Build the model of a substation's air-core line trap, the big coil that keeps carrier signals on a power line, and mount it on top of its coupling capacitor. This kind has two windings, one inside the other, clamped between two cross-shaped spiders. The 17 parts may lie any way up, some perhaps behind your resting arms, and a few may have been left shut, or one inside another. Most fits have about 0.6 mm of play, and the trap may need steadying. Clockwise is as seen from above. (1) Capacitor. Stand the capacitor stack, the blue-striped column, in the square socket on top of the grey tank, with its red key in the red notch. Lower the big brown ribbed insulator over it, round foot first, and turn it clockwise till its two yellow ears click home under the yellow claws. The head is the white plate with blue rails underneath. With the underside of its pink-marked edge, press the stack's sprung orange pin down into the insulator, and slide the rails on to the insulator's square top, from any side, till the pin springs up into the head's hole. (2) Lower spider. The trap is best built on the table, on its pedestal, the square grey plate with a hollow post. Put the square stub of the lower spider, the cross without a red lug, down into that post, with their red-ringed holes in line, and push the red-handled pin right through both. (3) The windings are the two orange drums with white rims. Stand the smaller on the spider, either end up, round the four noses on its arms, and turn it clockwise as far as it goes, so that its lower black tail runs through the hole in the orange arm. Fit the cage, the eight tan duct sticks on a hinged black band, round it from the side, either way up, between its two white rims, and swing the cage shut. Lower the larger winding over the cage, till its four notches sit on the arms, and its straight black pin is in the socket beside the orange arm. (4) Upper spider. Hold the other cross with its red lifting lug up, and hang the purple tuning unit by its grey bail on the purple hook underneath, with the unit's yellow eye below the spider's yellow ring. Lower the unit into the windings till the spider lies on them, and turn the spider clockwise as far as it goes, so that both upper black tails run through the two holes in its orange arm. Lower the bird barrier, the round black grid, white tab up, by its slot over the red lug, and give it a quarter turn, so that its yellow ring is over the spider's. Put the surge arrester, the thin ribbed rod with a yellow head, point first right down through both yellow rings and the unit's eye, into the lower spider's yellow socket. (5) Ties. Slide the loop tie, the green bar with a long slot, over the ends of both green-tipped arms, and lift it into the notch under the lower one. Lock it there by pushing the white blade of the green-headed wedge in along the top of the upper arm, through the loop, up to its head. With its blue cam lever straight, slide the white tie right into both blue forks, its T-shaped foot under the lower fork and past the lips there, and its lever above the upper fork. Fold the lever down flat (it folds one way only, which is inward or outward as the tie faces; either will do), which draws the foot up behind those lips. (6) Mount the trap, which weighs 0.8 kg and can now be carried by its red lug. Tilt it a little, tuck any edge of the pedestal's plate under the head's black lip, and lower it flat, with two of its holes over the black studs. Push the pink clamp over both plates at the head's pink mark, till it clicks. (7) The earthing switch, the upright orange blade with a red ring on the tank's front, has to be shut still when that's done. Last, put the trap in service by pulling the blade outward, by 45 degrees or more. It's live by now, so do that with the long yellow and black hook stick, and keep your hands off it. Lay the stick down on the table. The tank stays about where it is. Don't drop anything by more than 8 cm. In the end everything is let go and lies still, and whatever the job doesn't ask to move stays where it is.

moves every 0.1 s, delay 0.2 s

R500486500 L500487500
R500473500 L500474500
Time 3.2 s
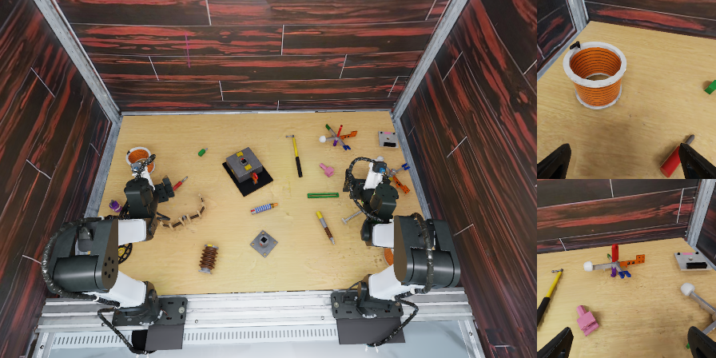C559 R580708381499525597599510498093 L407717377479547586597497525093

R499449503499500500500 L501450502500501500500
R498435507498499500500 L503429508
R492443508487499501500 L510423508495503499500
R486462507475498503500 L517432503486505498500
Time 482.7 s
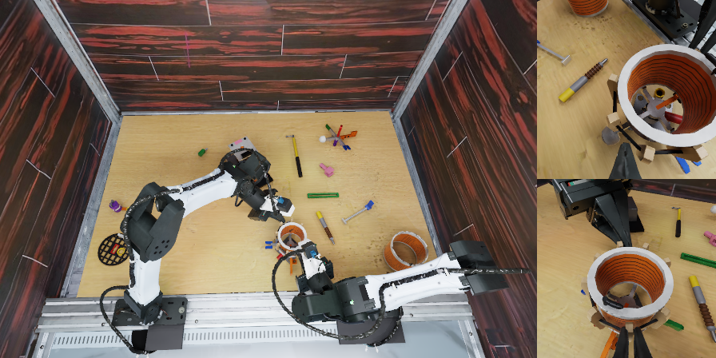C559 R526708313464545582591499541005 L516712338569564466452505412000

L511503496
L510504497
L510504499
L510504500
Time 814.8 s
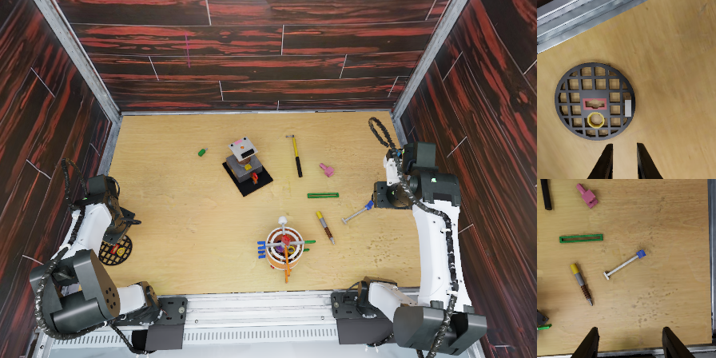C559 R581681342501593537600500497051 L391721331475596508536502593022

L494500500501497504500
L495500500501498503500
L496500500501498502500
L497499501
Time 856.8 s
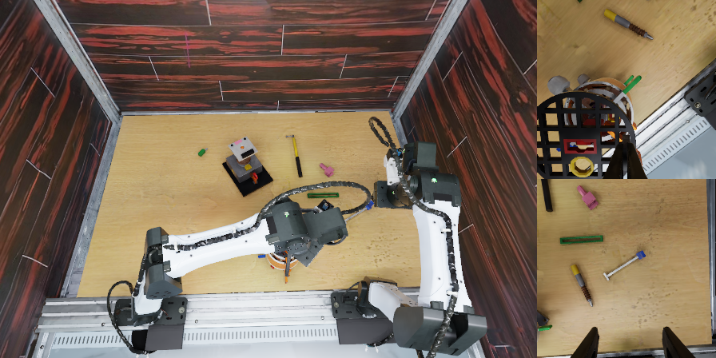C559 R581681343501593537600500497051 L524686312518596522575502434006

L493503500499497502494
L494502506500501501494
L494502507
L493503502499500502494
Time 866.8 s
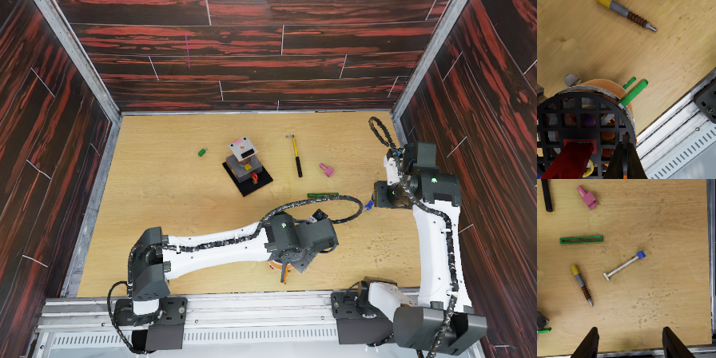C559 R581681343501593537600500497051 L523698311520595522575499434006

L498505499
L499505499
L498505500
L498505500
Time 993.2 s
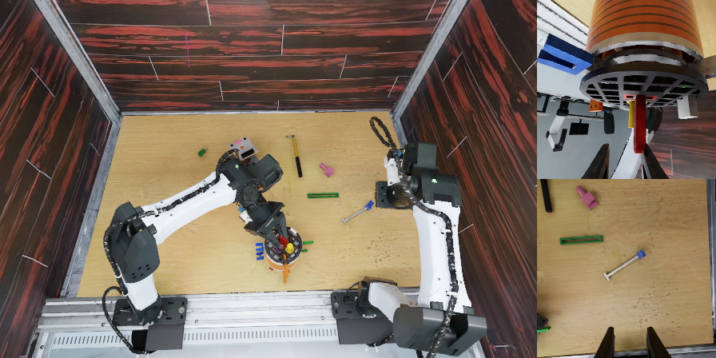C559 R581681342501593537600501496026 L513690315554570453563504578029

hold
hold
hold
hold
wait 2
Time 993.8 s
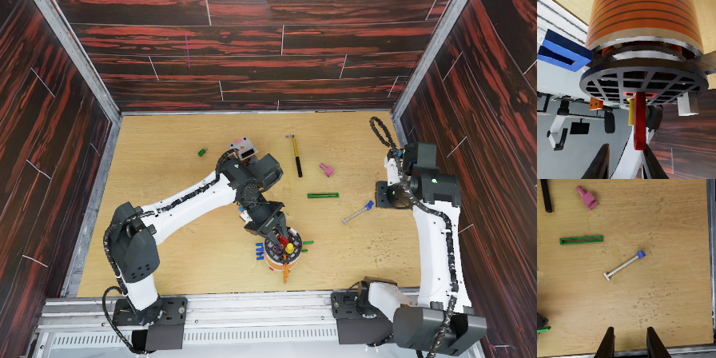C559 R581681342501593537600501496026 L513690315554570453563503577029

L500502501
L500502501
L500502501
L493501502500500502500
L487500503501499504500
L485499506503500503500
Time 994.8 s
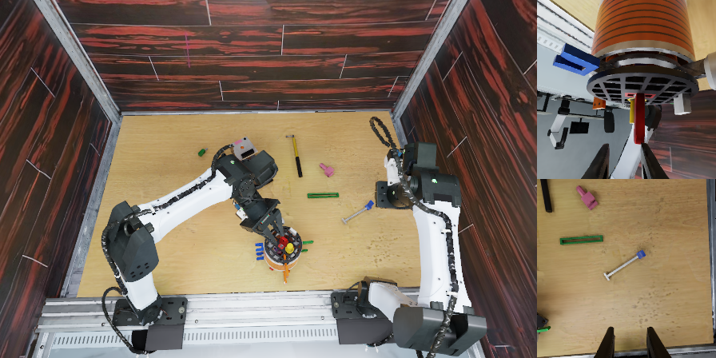C559 R581681343501593537600501496027 L510689317555570453563503578029

R461489499496486500500 L469497529521503499500
R463494497495488500500 L470498526520504499500
R464497494494489500500 L467500525521505500500
R463498491495489500500 L464504524521505502500
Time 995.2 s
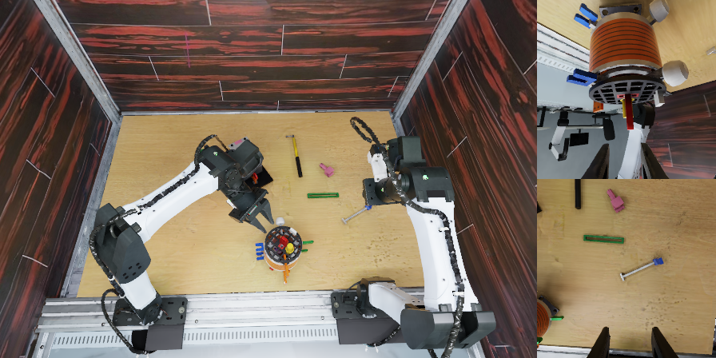C559 R570677344494592538599501513034 L503686325558573463563489577029

R464498490495489499500 L464508522520505504500
R463498488495489499500 L462508521520505505500
R464499487495489498500 L461508521520506505500
R465500486496489498500 L461508520520506506500
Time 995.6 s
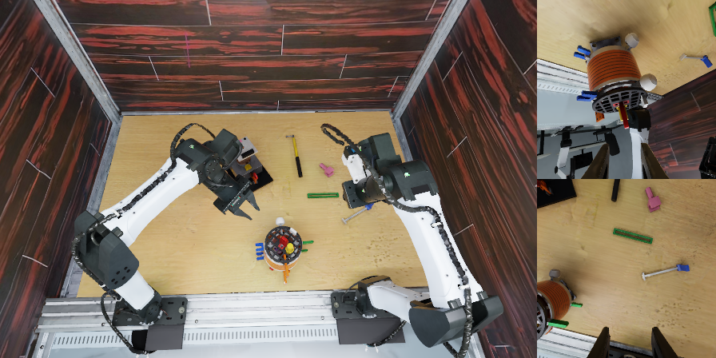C559 R556676342488594533595502530034 L493683332559577476564473572029

R466500483496489498500 L459508519520506507500
R467500482496489498500 L459508517520507508500
R468500481496489498500 L459508516519506509500
R469502478497489497500 L458508515519506510500
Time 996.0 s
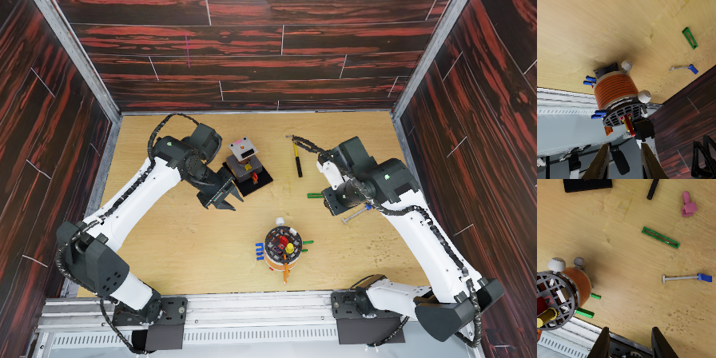C559 R543676337483595528589502546034 L482682338557581489567461564029

R469503476497489497500 L457509514519507511500
R470503475497489497500 L456509513518507512500
R472504474498489496500 L454508512518507513500
R473505473498489496500 L453509510517507514500
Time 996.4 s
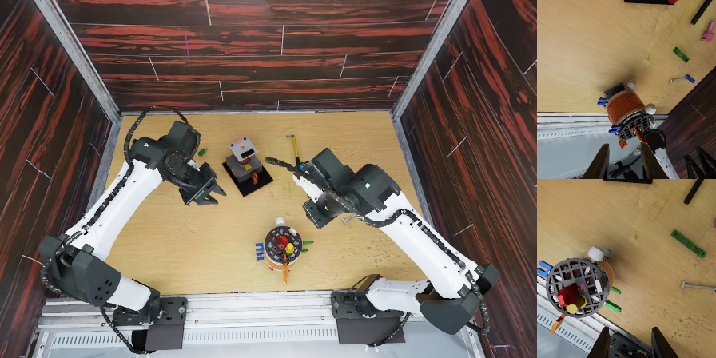C559 R531676329480595523579502561034 L470681343553585501571454554029

R476505474498491496500 L456509508516507514500
R481509479499493497500 L454509506516507516500
R485512484499495497500 L452509505516508518500
R489513488500497497500 L454509505514507517500
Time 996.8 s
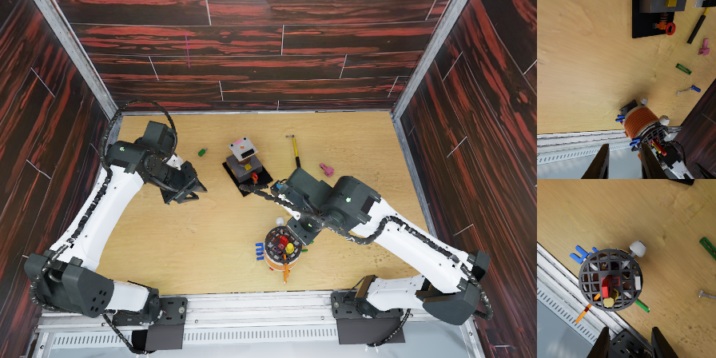C559 R521677319478596517568502573034 L457680345546588513577453543029

R493515496 L453509503513508519500
R496517502 L451509501513508520500
R498516506500503498500 L455509500511508519500
R499512505 L453508497511508521500
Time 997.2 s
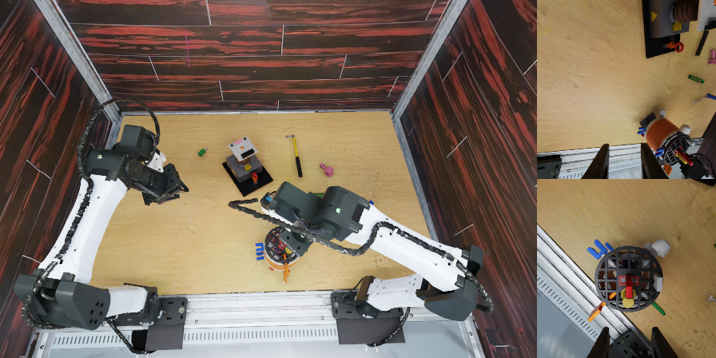C559 R517680315479596516563502577034 L445680345537590523584457533029

R499507504 L452508496510508522500
R499505503 L455509495508507521500
R500505502 L455508494507507522500
R501505502 L458508493505507522500
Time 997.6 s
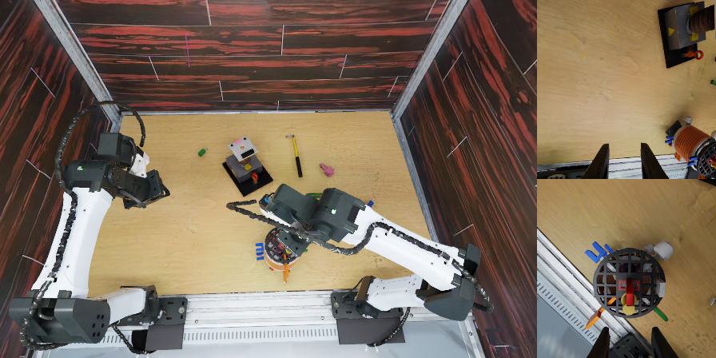C559 R517682315479596516563501577034 L432680343525592531591467524029

R502504501 L460508493504507521500
R502504501 L469507496503505517500
R502504501 L473507496502505515500
R502504501 L475507496501504514500
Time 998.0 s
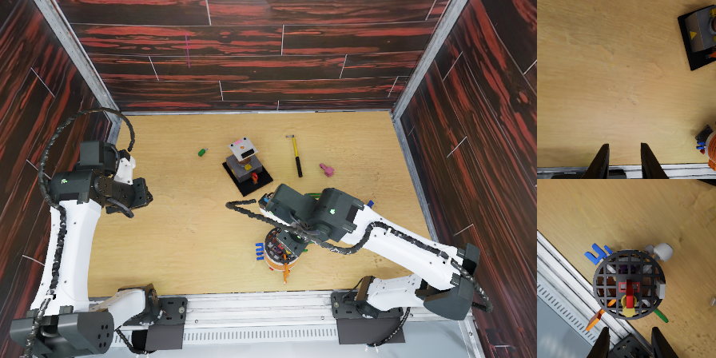C559 R516683315479596516564501577034 L422680340513592536596479517029

R502504501 L476507496501503514500
R502503501 L478507497500502513500
R501502501 L480507498500502512500
L483507499500501510500
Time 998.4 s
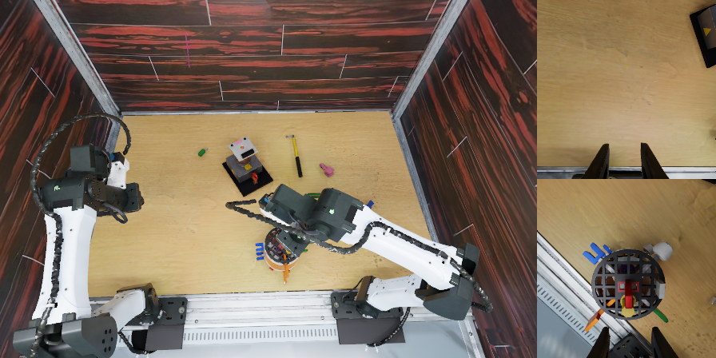C559 R517683315480597516564501576034 L417680338507592538598487513029

L484507499500500509500
L484505499500500509500
L482505499500500510500
L483505499499500509500
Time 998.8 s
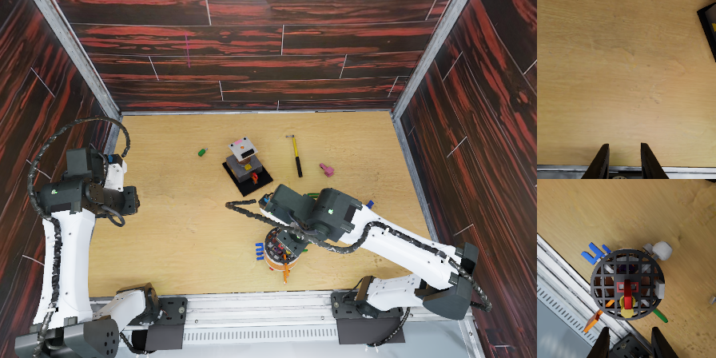C559 R517683316480597516565501576034 L414680337504592538599492511029

L486506500499500508500
L489506501499499507500
L490506502499499506500
L490506502499499506500
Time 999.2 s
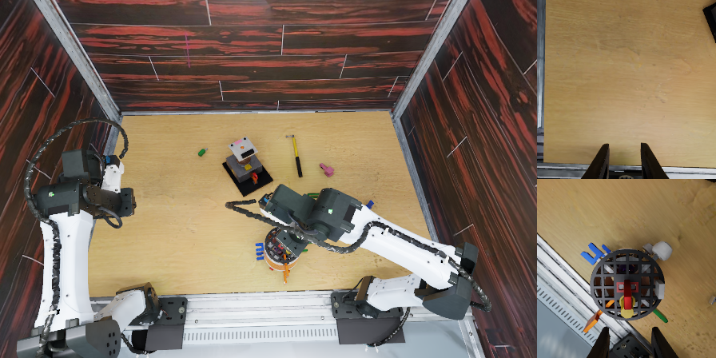C559 R517683316480597516565501576034 L412680336501592538599494510029

L491506502499499506500
L491506502500499506500
L491505503500498506500
L491505503500499506500
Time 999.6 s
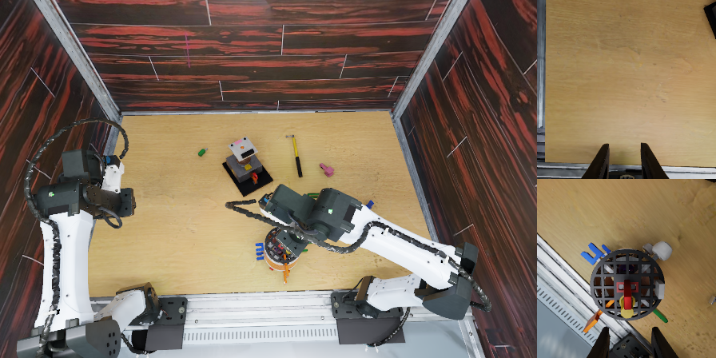C559 R517683316480597516565501576034 L412680336501593538599495510029

L491506503499498506500
L491506503500498505500
L491506503500499505500
L491506503500499505500
L491506503500499505500
L491506503500498505500
L492506503499498505500
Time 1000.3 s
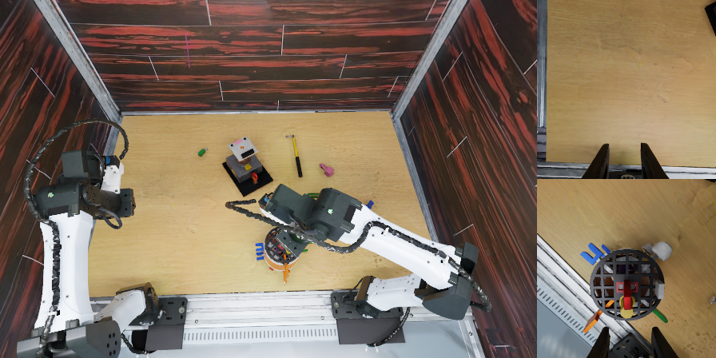C559 R517683316480597516565501576034 L412680335500593538599496510029

L492506503499498505500
L492505503500498505500
L491505504500498505500
L492506504500498505500
L492505504500498505500
L492505504500498505500
L491505504500498505500
L491506504500498505500
L492506504500498505500
L492505504500498505500
R500503500 L492505504500498505500
R499506500 L492505504500498505500
R498509501500499500500 L491506504500498505500
R496509502 L491506504500498505500
R494508503 L492504504500498504500
R492508504502498502500 L493503505501499504500
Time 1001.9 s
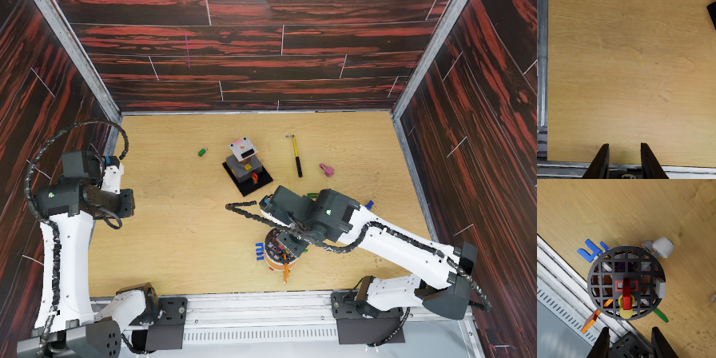C559 R517685315482597515565500576034 L412680335500593537599496510029

R492507504502498502500 L494503505501499504500
R492507504502498502500 L494503505501499504500
R493508504502498502500 L494503505501499504500
R493509504502498502500 L493503505501499504500
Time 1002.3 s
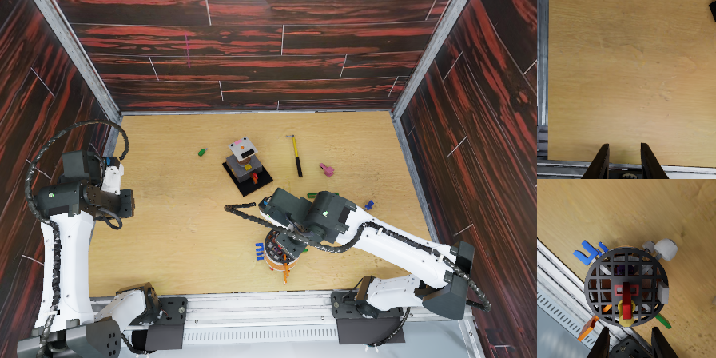C559 R517688316482597515565500576034 L412680335499593537599497510029

R493509504501498502500 L493503505501499504500
R492507504502498503500 L494502505501499503500
R493506504502498503500 L496501505
R493507503501498502500 L496502504
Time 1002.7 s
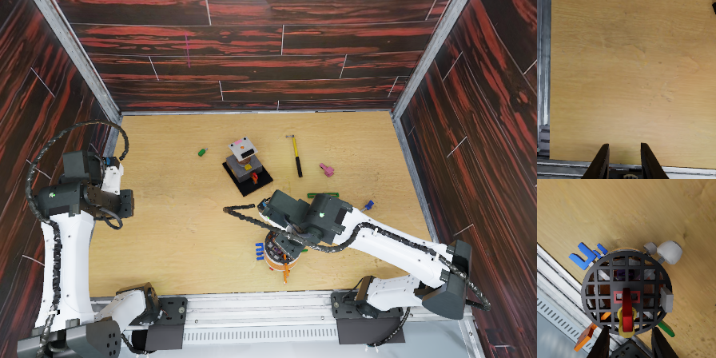C559 R516691316482597515565500576034 L411681335498593537599498511029

R493506503501498502500 L496502504
R492507504501498502500 L496502504
R493508503501498502500 L496502504
R493508503501497502500 L496501504
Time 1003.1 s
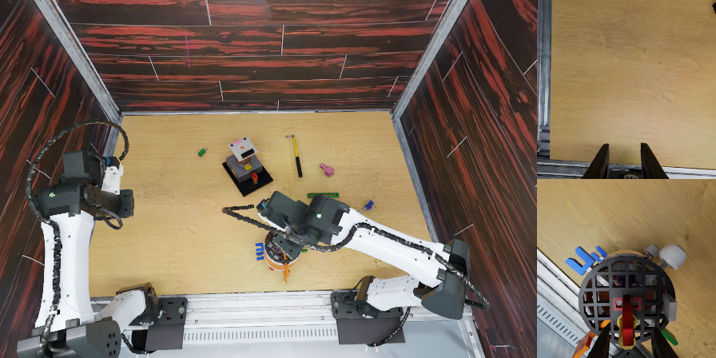C559 R516693317482597515565500576034 L411681335498593537599498511029

R493507503501497502500 L496501504
R494504503501497502500 L496501504
R494502502501498503500 L496501504
R495501501501498502500 L496502504
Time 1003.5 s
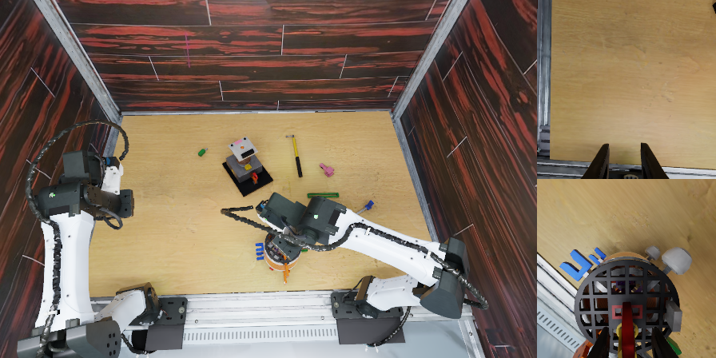C559 R515696317482597515565500576034 L411681335498593537599498511029

R495500501501498502500 L496501504
R495500501501498502500 L496501504
R495499501501498502500 L496502504
R495499500501498502500 L496502504
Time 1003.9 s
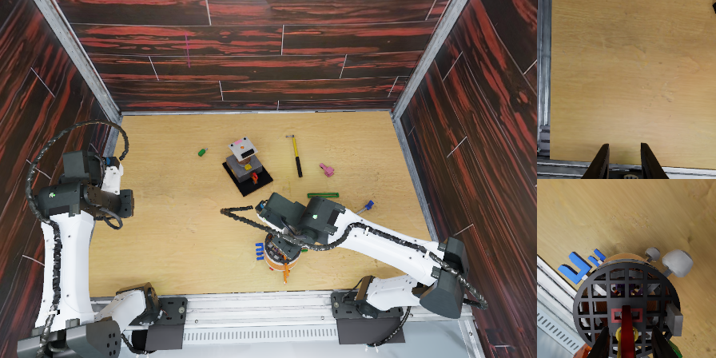C559 R515696317482597516565500576034 L411681335498593537599498511029

R496500500501498502500 L496502504
R496500500501498502500 L496502504
R496500500501498502500 L496502504
R496499500501498502500 L497501504
R496499500501498502500 L498500503
R496499500501498502500 L499500502
R497499500
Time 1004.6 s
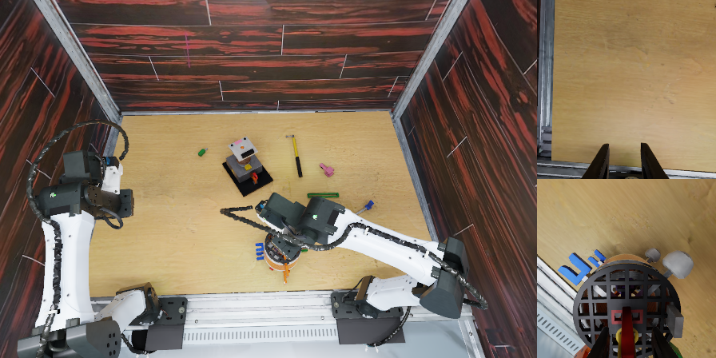C559 R515696318482597516565500576034 L410681336497593537599499511029

R497499500
R497499500
R497499500
R497499500
R498499499
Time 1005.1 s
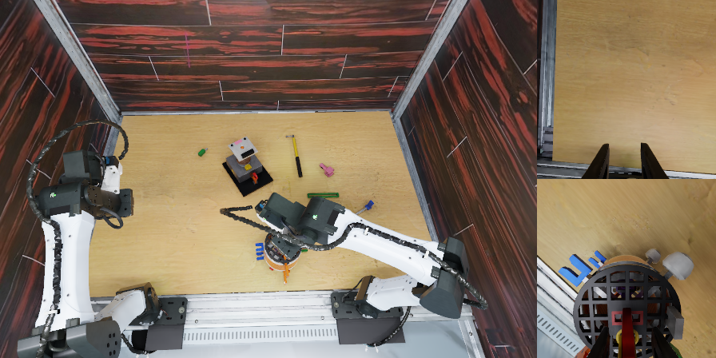C559 R514696318481597516565500576034 L410681336496593538599500511029

R498499499
R499498499
R499498499
R499498499
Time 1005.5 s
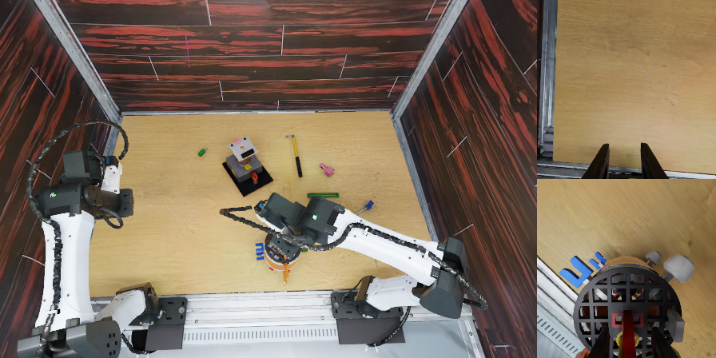C559 R514697318481597516564500577034 L410681336496593538599500511029

R499498499
R499498499
R499498499
R499498499
R499498499
R499498499500500501466
R500498500500500501466
R500498500500500501487
R500499500500500501493
R499498499500500501493
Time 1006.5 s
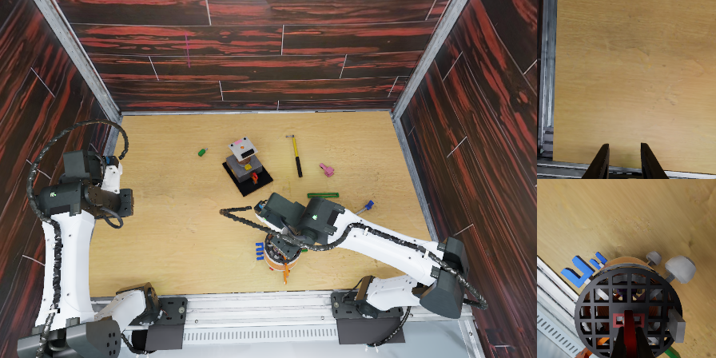C559 R514697318481597516564500577008 L410681336496593538599500511029

R500498499500500501493
R500498500
R500498500
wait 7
R499499500500502500493
R499500500501504500493
R499500501500509500493
R500500502500513500493
R500500502500516500493
R500500502501518500493
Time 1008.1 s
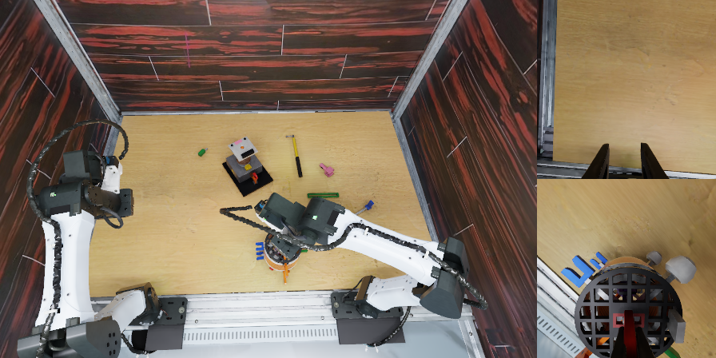C559 R514697318481597516566500575008 L410681336496593538599500511029

R500500502501516499493
R500500502501515499493
R500500503500511499493
R500500503500508499493
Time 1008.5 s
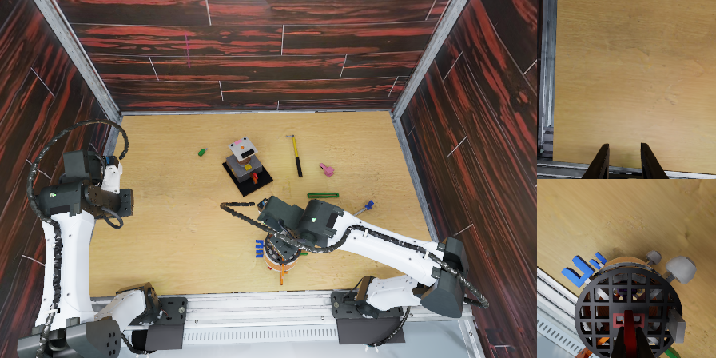C559 R514696317482597519575501567008 L410681336496593538599500511029

R500500503500506499493
R500500503500505499493
R499500503500504498493
R499500503500504498493
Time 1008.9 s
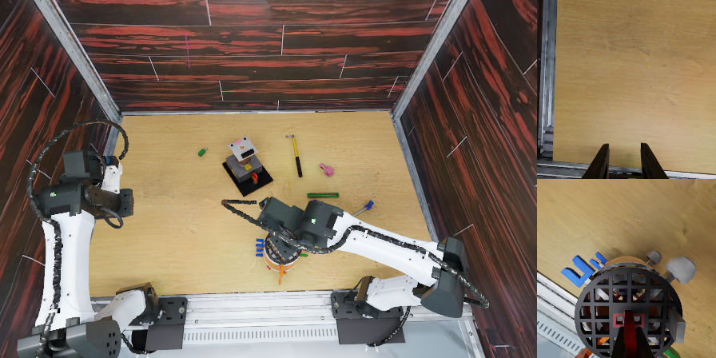C559 R514696317483597520578501563008 L410681336496593538599500511029

R499500503500504498493
R499500503500503498493
R499500503501503498493
R499500503501503498493
R499500503501503498493
R500500503500503498493
R500500503500503498493
R500500503501503499493
R500500503
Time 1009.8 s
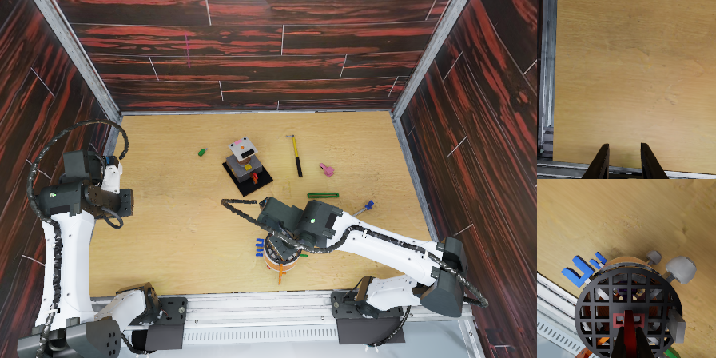C559 R514697317483597520578501562008 L410681336496593538599500511029

R500500503
R500500503
R500500503
R500500503
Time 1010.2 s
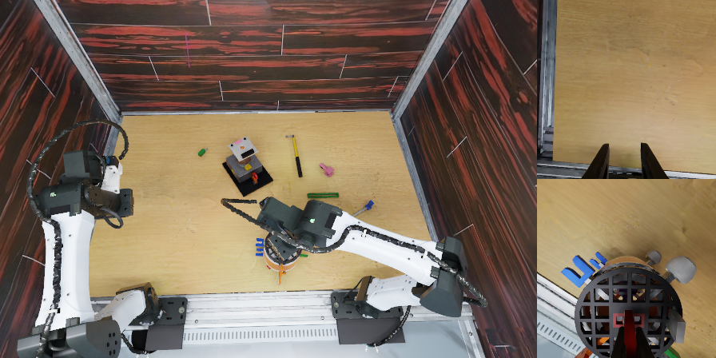C559 R514697317484597520579501561008 L410681336496593538599500511029

R500500503
R499500502
R500500502
R500500502
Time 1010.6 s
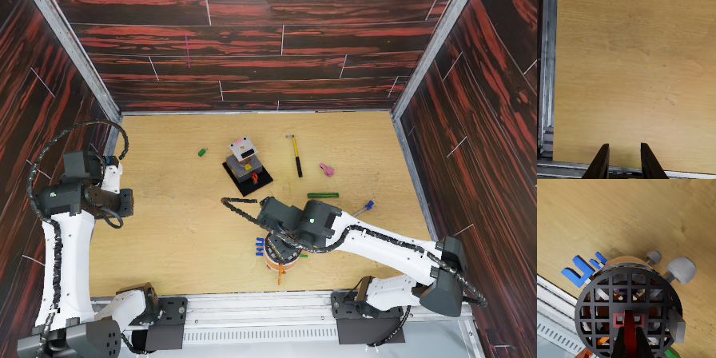C559 R514697318484597520580501560008 L410681336496593538599500511029

R500500502
R500500502
R501501501500499499493
R503502499499499498493
R502502499499499498516
R502502499499499498516
R503502499499499498513
R503503498
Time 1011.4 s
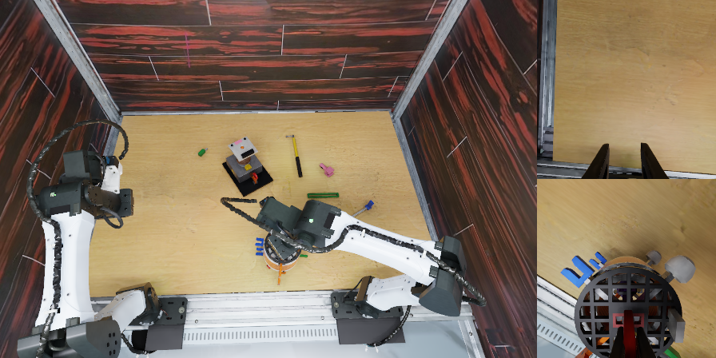C559 R514696318484597520580500560016 L410681336496593537599500511029

R503504497
R503504497
R504498496
R505492495
R507482492498499498500
R509476489498499497500
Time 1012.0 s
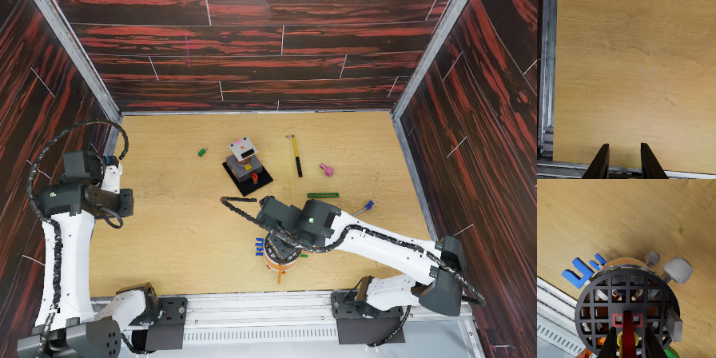C559 R514695318484597521580500560022 L410681336496593537599500511029

R510483490498499497500
R511494491497499496500
R511503493497499496500
R509504494497499496500
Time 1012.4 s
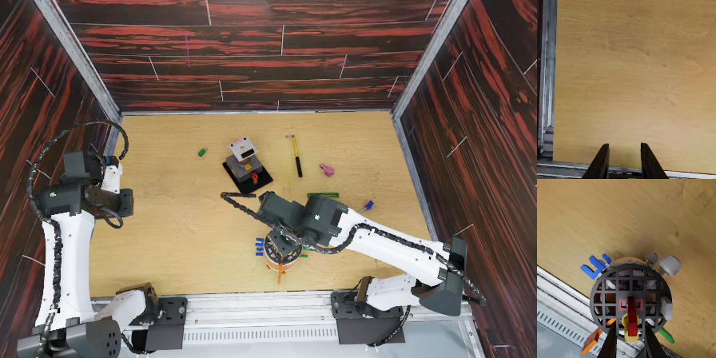C559 R513688317483596522580501560022 L410681336496593537599500511029

R507503495498499498500
R506503495
R506503496
R506503496
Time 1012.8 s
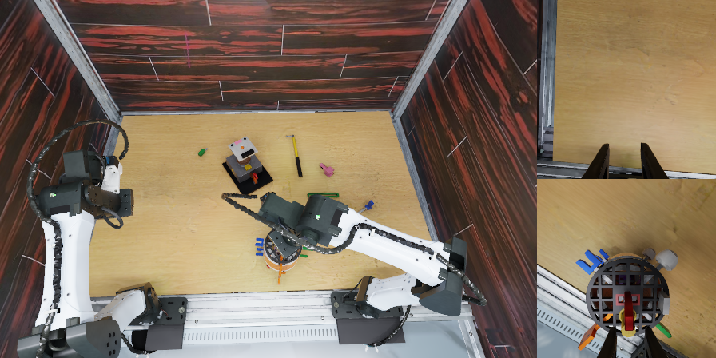C559 R514688317485597521580500560022 L410681336496593537599500511029

R506503496
R506503496
R506503496
R505503496
R505503496
R503503496
R502502497
R502502497
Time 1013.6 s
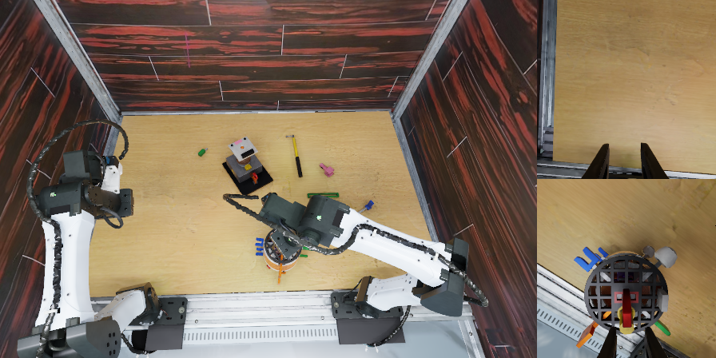C559 R515688316485597521580499560022 L410681336496593537599500511029

R502502498
R501502498
R501502497
R501502497
R501502498
R501502498
R501502498
R501502497
R501502498
R501489501500502502500
R501476504502506504500
R500468510501512507520
R501466516500519509520
R505476520498524507510
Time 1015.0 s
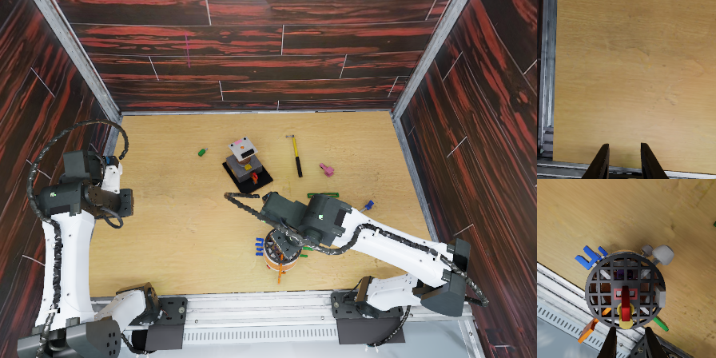C559 R515685316484596521581500559027 L410681336496593537599500511029

R506485521496526506500
R504494522494526504500
R503498524493527504500
R503501525493527504500
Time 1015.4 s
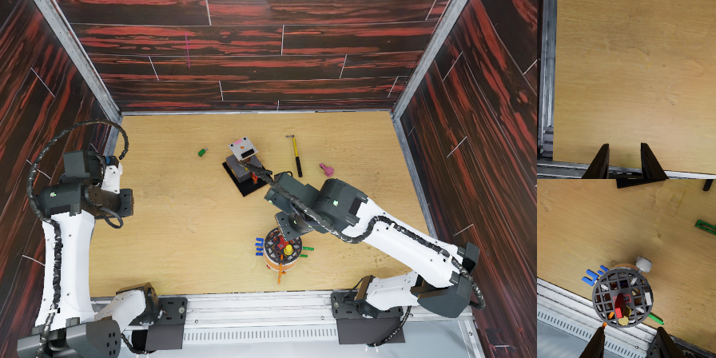C559 R517676323481595526592508539042 L410681336496593537599500511029

R503501524493527505500
R503503524492527505500
R503504524492527506500
R504507525492527506500
